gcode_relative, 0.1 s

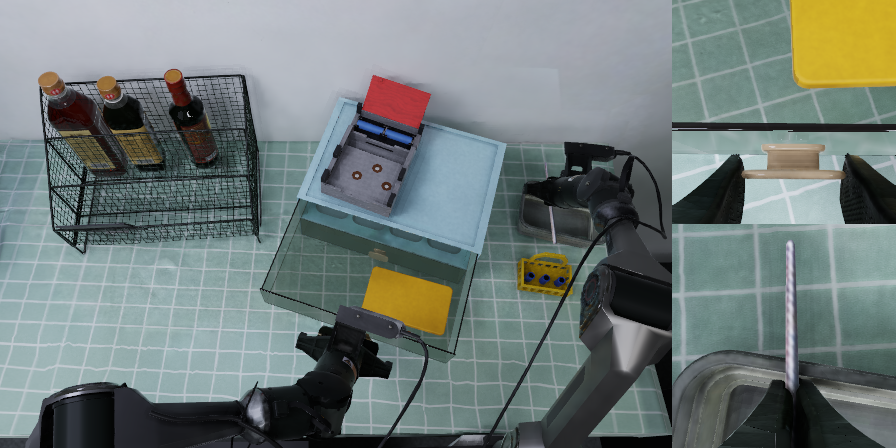R 487 -434 61, 46 -3 -89, -8 -100 -1, 4. L 181 -34 124, 54 -18 -82, -32 -95 0, 39. Camera -1 1 937, 43 -1 -90, 0 -100 1

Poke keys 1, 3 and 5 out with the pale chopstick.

T1 G91 G1 X0.0 Y0.0 Z0.0 A0.0 B0.0 C0.0 S0.0
T2 G91 G1 X0.0 Y0.0 Z0.0 A0.0 B0.0 C0.0 S33.5
